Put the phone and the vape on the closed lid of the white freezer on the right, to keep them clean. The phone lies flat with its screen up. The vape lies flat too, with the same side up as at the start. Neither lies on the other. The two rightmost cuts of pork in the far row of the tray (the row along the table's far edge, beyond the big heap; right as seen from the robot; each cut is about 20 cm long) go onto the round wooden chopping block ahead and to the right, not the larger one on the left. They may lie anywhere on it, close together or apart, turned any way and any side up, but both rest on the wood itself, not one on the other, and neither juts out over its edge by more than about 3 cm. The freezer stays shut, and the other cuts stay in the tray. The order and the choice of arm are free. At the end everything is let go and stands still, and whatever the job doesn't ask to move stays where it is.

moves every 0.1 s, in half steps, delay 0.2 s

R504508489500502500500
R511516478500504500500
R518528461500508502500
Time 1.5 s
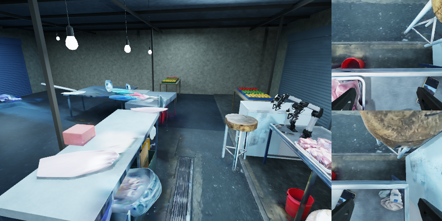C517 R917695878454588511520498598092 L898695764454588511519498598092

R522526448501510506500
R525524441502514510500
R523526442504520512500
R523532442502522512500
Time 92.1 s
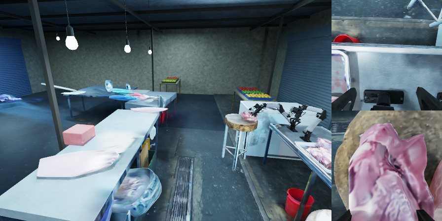C517 R838730892441579514523500597060 L919713773475597504515500599091

R475462508505500517490
R481470507504500514490
R488478504504500510490
R490484504501500508490
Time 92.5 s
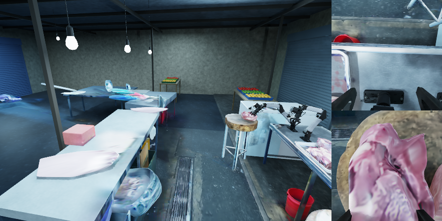C517 R835727893436575515523500597060 L919713773475597504515500599091

R492488503501500506490
R492488501501500506490
R494512501500500500490
R494536501499500496490
R494536501
R494556501499500492490
R494570501498500488490
R494582501498500486490
R494582501498500486490
R496584501498500484490
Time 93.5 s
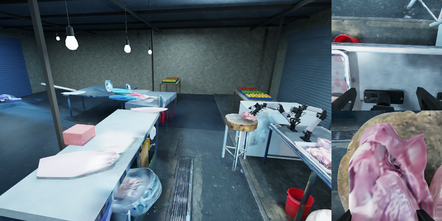C517 R834726893435575515523500597060 L919713773475597504515500599091

R496580501498500486490
R498576500498500486490
R500570500498500486490
R500570500498500486490
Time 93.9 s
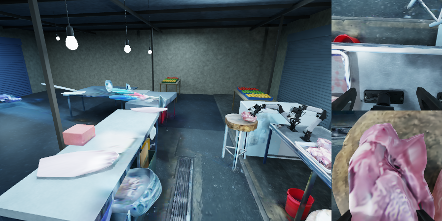C517 R834731893438577515523500597060 L919713773475597504515500599091

R500572500498500486490
R500572500498500486490
R500566500498500488490
R502558500498500488490
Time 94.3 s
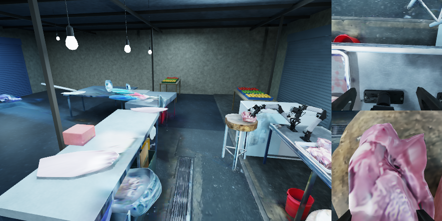C517 R834734893439578514523500597060 L919713773475597504515500599091

R502554500498500490490
R502554498498500490490
R502554500498500490490
R502554500498500490490
R502552498498500490490
R502552500498500490490
R502550500498500490490
R502548500498500490490
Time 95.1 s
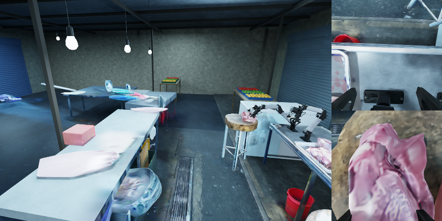C517 R834736893440579514523500597060 L919713773475597504515500599091

R504544499498500490490
R504542499498500490490
R504540499498500490490
R504540499498500490533
R504540499498500490533
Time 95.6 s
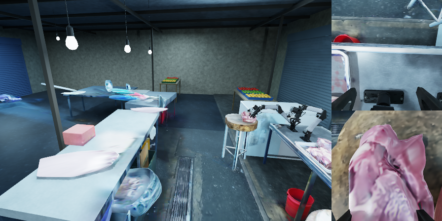C517 R834736893440579514523500597060 L919713773475597504515500599091

R506540499498502490527
R531566493494502475500
R549576488493502467500
R553570488490502465500
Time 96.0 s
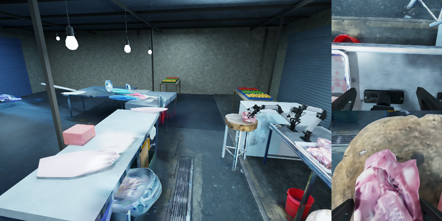C517 R827732895431571515522500598091 L919713773475597504515500599091

R552558486491502469500
R552556486491502469500
R562538482491500469500
R572518481491500469500
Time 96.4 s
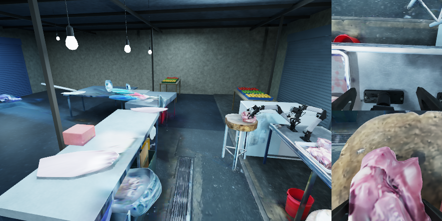C517 R827734895432571516523500597091 L919713773475597504515500599091

R589486476491500471500
R603456470492500473500
R614422466490498475500
R610384467494498485500
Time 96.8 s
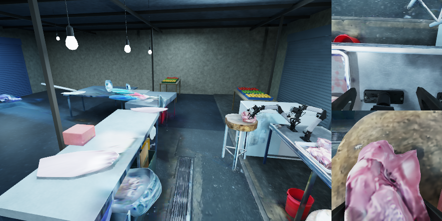C517 R831735895435575517524499597091 L919713773475597504515500599091

R583386473495498493500
R587378474
R593380473495498495500
R581406477495498493500
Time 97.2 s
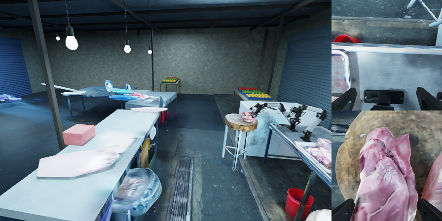C517 R841726892440579516524499597091 L919713773475597504515500599091

R564420482497498494500
R549436488
R541448490
R539452490
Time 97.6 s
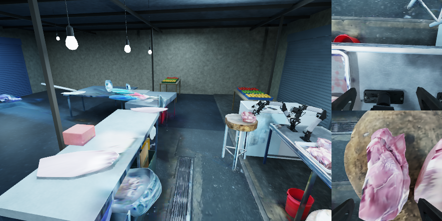C517 R847718890442580515524499597091 L919713773475597504515500599091

R537450490
R533454493
R527464492
R519482493
